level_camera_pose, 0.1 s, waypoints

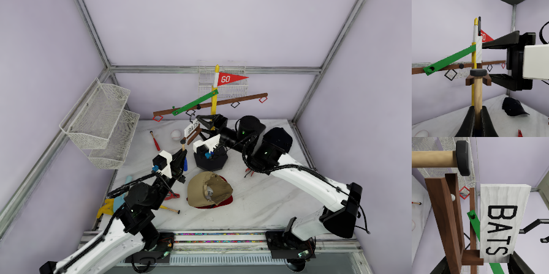R -17 446 424, -85 1 52, 3 -100 7, 57. L -74 499 340, 48 -29 83, 86 -1 -51, 8. Camera 885, 1 77 64, 100 -1 0
R496611356415501552503400507057 L482625335548471583586499449008

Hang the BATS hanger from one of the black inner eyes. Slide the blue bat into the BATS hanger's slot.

R496611356415500552504400507047 L482625335549472583586499449000
